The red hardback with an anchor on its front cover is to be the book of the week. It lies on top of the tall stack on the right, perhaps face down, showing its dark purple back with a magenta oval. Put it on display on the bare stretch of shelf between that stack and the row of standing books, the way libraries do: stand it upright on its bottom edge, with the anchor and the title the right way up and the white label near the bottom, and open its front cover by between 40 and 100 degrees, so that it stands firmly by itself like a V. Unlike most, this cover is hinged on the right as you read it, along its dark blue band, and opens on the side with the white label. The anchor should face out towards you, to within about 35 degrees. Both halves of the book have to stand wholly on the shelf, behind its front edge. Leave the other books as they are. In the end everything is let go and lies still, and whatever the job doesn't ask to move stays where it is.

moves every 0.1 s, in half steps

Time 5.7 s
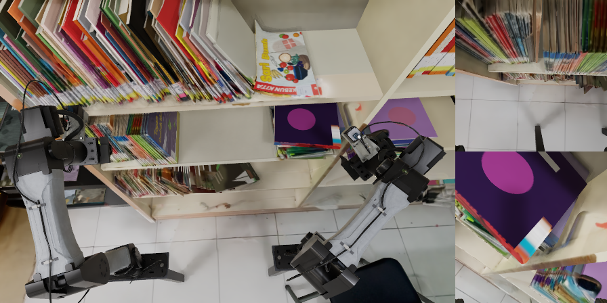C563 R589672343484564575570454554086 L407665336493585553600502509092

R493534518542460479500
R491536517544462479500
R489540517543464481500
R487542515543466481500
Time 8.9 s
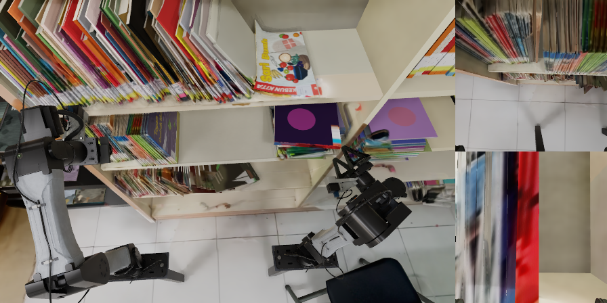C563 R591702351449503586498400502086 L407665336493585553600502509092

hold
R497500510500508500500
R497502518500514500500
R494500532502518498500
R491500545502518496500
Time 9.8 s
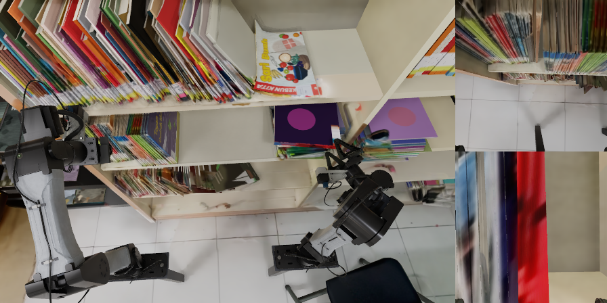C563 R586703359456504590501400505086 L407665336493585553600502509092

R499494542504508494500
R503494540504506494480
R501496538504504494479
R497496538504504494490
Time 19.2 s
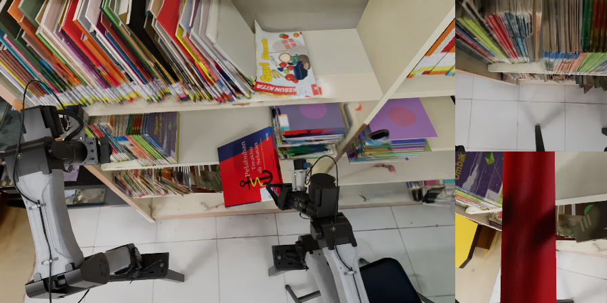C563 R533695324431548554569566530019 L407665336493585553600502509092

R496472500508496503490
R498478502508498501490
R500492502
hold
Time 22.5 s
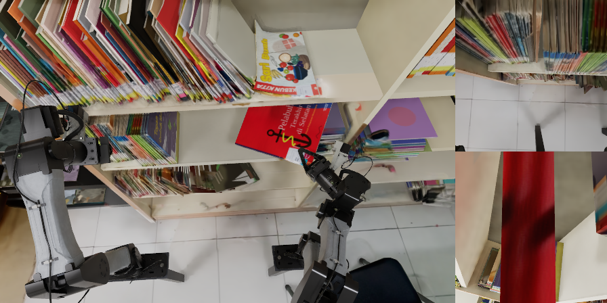C563 R559683349439496579526593525019 L407665336493585553600502509092

R542560537469516540490
R538568529467518540490
R538564527474518534490
R532554524478518529490
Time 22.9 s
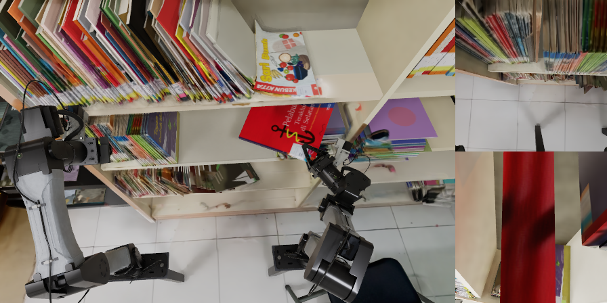C563 R564688354440493579514597519019 L407665336493585553600502509092

R533560520474520530490
R531556518478520527490
R531554518480520525490
R531556516478522525490
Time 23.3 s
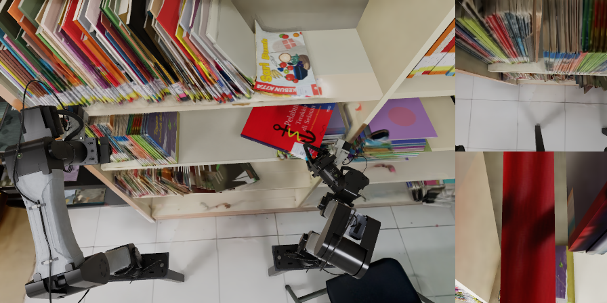C563 R565692357440492580507599515019 L407665336493585553600502509092

R527548512479522521490
R527544510481522519490
R527542510485522517490
R529546510483522517490
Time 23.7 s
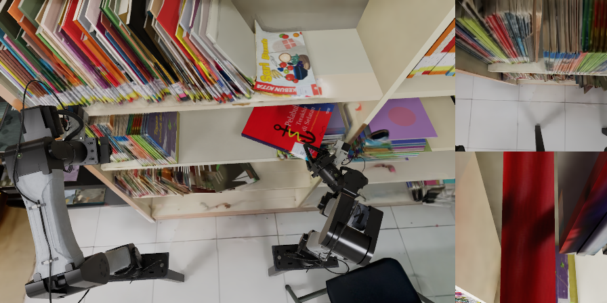C563 R566694358441492580503599512019 L407665336493585553600502509092

R527546510483522519490
R526540508483522515490
R524534506485522513490
R522530503487522511490
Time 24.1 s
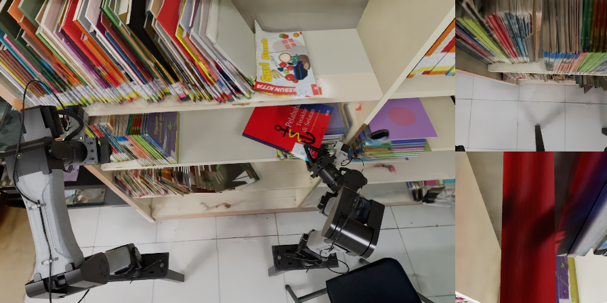C563 R567697359441493581500600509019 L407665336493585553600502509092

R522526503489522509490
R522526503489522509490
R522528503489520509490
R520524503489520509490
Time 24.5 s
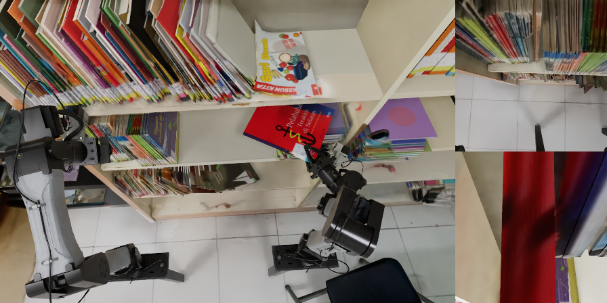C563 R568698359444494583498600506019 L407665336493585553600502509092

R518518503493516508490
R514506505498512504490
R510504505498508502490
R506502502
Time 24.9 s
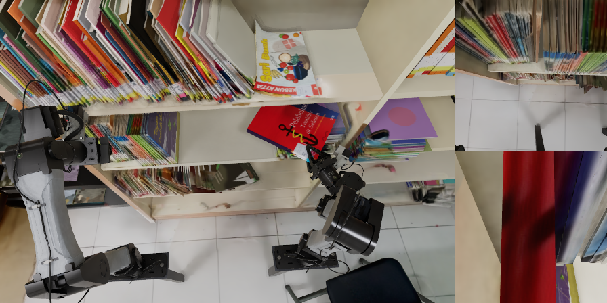C563 R570700359449494586497600505019 L407665336493585553600502509092

hold
hold
hold
R500500498498500502525 L526500496503500492500
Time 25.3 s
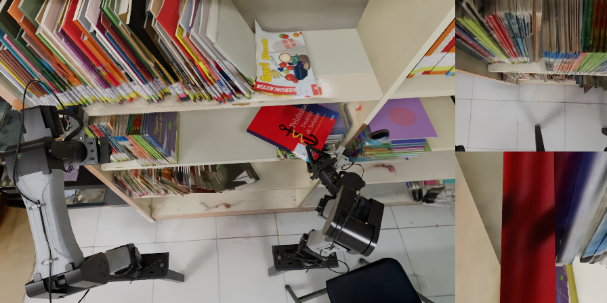C563 R570699359449494586498600505021 L407666336493585552600502509092

R500500498498500502525 L555498492505500482500
R505504488498500502519 L581498491508498474500
R508516476494496504500 L593492492512496469500
R508518466494494504500 L597492495512494465500
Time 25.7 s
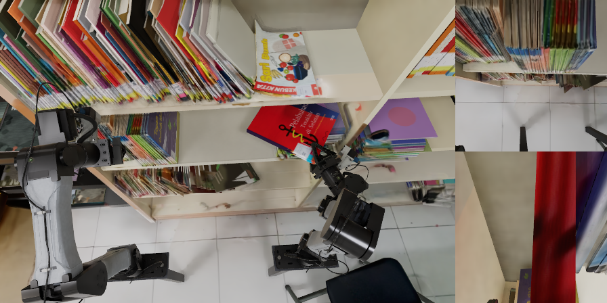C563 R574697358454492589499600508042 L418666335502583555599493507092

R505522450492490503500 L596498499511492463500
R502526436490488503500 L596502503509492461500
R501524430492484503500 L596504503505490460500
R510526441492484501500 L594506502505490462500
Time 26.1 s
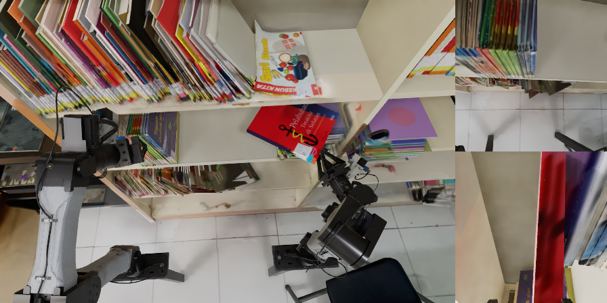C563 R580697351457492590501600509043 L434667337516579560597476506092

R521528453490486499500 L592506504505490462500
R531530462490488497500 L588508504504488464500
R541522483493492487500 L584512502502486466500
R552514504498494478500 L580516501502486468500
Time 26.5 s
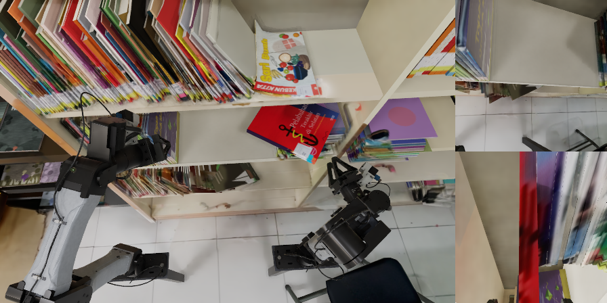C563 R590700347460498592498600501043 L451670339529572563591459505092

R557502514504498466500 L574518503502484468500
R539496511510496465500 L546512501501486478500
R535494510504498464500 L546514501501486478500
R543496511496502470500 L558514506506486476500
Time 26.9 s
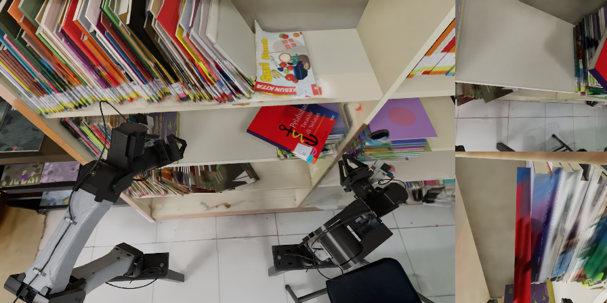C563 R599701349464505593506600497043 L462673341536566566585447507092

R555482514499506458500 L570520505504486472500
R557466512499506450500 L570526507502484472500
R550466505493504453500 L568528509502484472500
R548462503493504451500 L569534511502484474500
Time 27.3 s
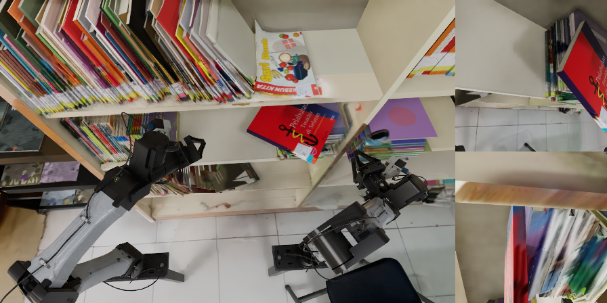C563 R608696351471518594519597487043 L477675343544556570575434505092

R544454499491502451500 L569542513500484474500
R539454493487502457500 L569546513498484474500
R537452488485500459500 L567546513498482474500
R535448484483500461500 L567544513498482474500
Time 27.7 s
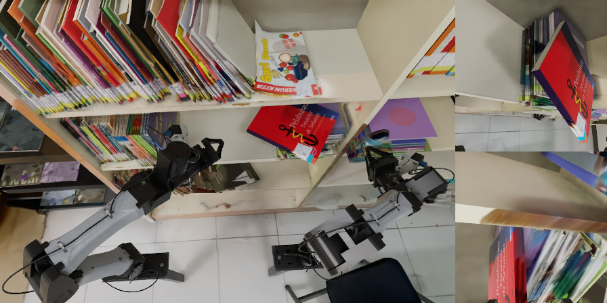C563 R614688349479533592533591475043 L491680345549546574563423506092

R533446480481498463500 L567546513498482472500
R532450478480498465500 L563546512498482474500
R532446474478496464500 L563548512498482472500
R532446468474498468500 L565546512500482470500
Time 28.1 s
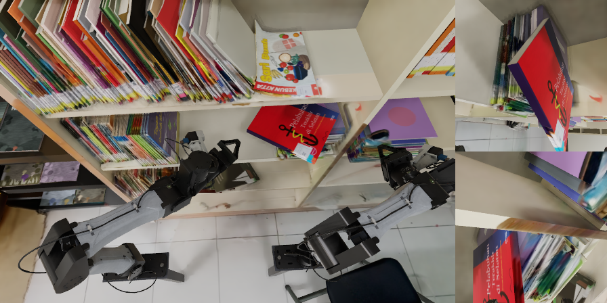C563 R618677344488548587545581461043 L505685347552534578548412506092

R532456474478496474500 L551544510498484476500
R525484488487494483500 L551546512498484472500
R514508499494492494500 L555540518500484466500
R504518504498492502500 L555542522499482462500
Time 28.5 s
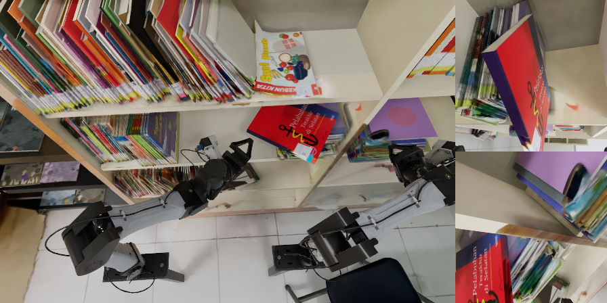C563 R621671341495556583554571455043 L517689350553520582529404505092

R500514506500492506500 L546544525496482464500
R498512506499492508500 L536530535498484466500
R495512508501494508500 L527514540498486470500
R497508508502494506500 L525498542500488474500
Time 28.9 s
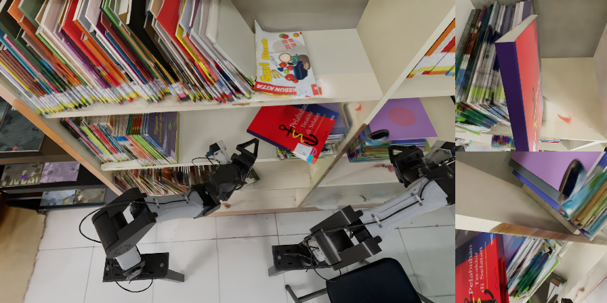C563 R622673341494557582553571454043 L523696355550513585514401507092

R494500506504496504500 L518480531501492478500
R496500506504496504500 L516480529503494486500
R494498504 L514482527503496490500
R496500502 L514484531503496492500
